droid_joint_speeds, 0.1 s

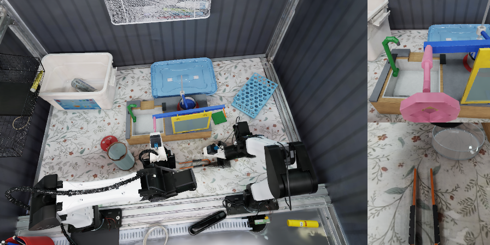R joints 3 85 26 -25 -58 -85, 186 -152 41, 2 85 -53, 100 0 3, 50. L joints -82 92 70 -57 -71 -75, 200 28 224, 95 7 -32, 6 -100 -4, 14. Camera -91 -49 923, 46 -3 -89, -10 -99 -2

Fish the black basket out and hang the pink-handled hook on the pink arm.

[0.00, 0.01, -0.01, 0.02, -0.02, -0.01, 0.47, 0.00, 0.00, 0.01, 0.00, 0.00, 0.00, 1.00]
